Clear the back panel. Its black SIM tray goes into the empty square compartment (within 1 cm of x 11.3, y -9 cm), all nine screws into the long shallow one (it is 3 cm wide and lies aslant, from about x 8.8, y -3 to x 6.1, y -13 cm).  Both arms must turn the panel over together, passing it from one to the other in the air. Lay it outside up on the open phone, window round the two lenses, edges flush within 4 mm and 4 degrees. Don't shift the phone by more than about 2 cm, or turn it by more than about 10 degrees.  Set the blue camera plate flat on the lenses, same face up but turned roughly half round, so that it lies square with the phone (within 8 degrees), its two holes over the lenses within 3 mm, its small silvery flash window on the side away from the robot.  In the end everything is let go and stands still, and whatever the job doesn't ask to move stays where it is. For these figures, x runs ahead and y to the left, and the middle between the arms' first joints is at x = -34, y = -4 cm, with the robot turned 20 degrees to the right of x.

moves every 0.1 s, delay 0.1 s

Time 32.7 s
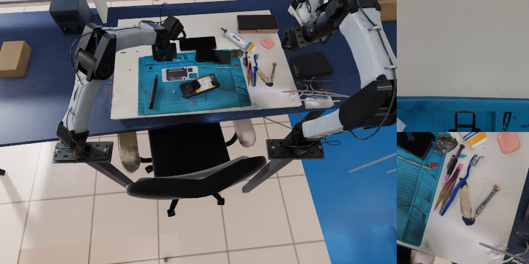C567 R579649396478588542590502543059 L466704431495591542599500512014

R460522501501479502492 L501501498499501500507
R459524502500479502489 L501501498
R459527502499479502493
R459527502499479502490 L501493500500500499500
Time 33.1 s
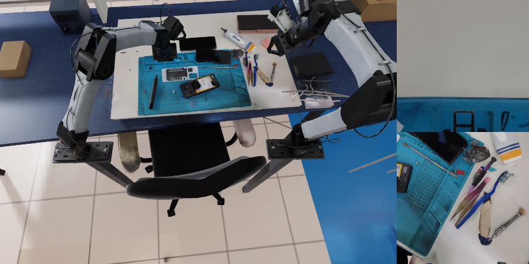C567 R568654398470587539581502558047 L467704431496591542599500511021

R460527501499479501493 L502485501502500498500
R460526501500479501489 L504473503504500496500
R460526500500478501492 L505461504506500494500
R460526500500478502489 L505451505508500493500
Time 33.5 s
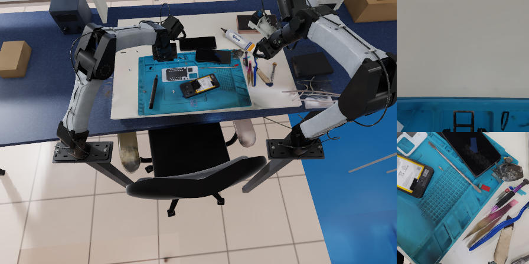C567 R555662400461586533567502574033 L467704431496591542599500511021

R460527500499478502493 L505442506509500492500
R460527499499478502490 L502441504510500491505
R459526499500478502493 L499445500509500490505
R459523501501478502493 L493448495508500488514
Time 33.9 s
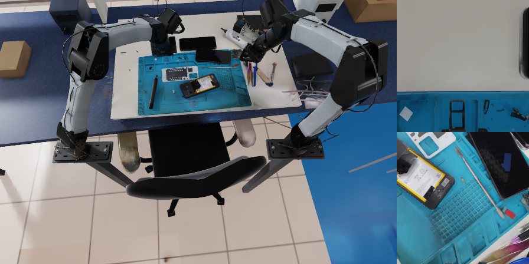C567 R542671401455586524550502586020 L468694431501589546599493510024

R458520502502478503500 L488448491507500487512
R457517505503478503500 L482449486506500485522
R456514506503478504500 L480450483506501483517
R456514506503478504500 L478456479504501482525
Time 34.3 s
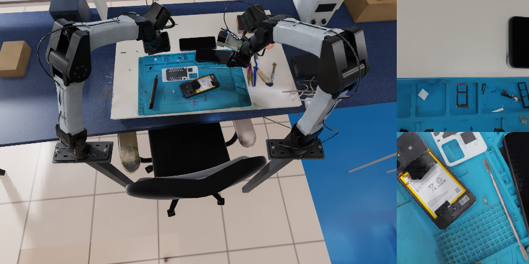C567 R530680402451586513531503595015 L463684426511586550598482509048

R456515506503477504500 L478461477503502482518
R458514505504478505500 L479466476502503482525
R459513505504479505500 L480468476502503483517
R464511504503481505500 L482470477501503484514
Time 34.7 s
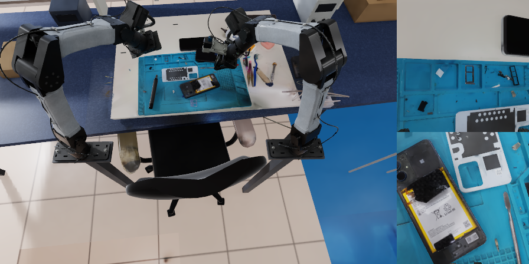C567 R518687403448585504511502599015 L454676418525582551594466509082

R469508503502484504500 L485473479501503485507
R477505501502488503500 L491477485502503487500
R481503499501490503500 L493481488502502489500
R484502498500491503500 L494483489501502491500
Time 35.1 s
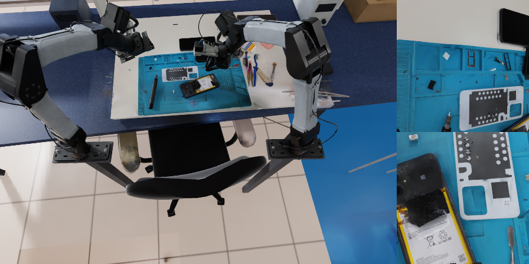C567 R510691405446584499497500600015 L448673412535580549589455508092

R485503498500492502500 L493483491501502492500
R488502497499494502500 L496482495503501493500
R489501497499495502500 L497484495503501494500
R491500498499496502500 L496486495502501494500
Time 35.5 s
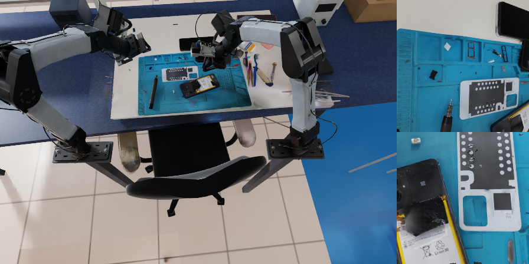C567 R508692405445584497492499600015 L446673408540579547587451509092

R491501498499496502500 L494486496502501494500
R492501497499496502500 L496484498503500495500
R492501496499497502500 L498486498503501496500
R493500496499497502500 L499489499502501496500
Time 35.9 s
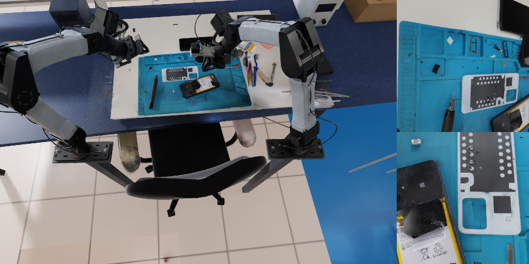C567 R507692406445583496490498600015 L445673407542578545585448509092

R493500496498498501500 L499489500503500497500
R493500497498498501500 L499488501503500497500
R493500497499498502500 L500487502504500497500
R495500497 L500486502504500497500
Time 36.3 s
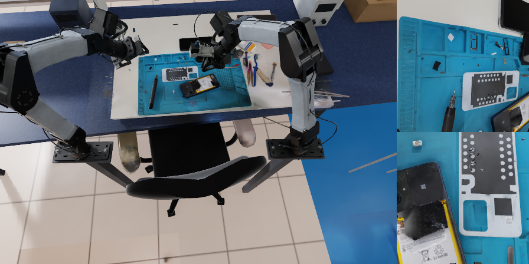C567 R506692405445583495489499599015 L445674406543578544585448510092

R497500498 L499486502504500498500
L499486502504500498500
L499487502504500498500
L500491502
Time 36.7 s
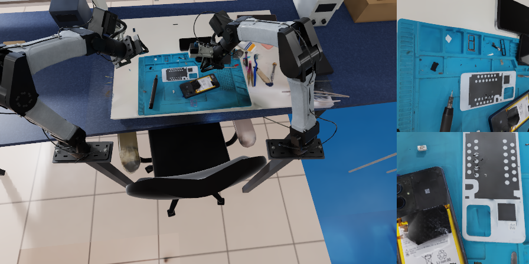C567 R505692405444583494488500599015 L444672406544577546584446509092

L500496501
hold
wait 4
R497502501
R493503501
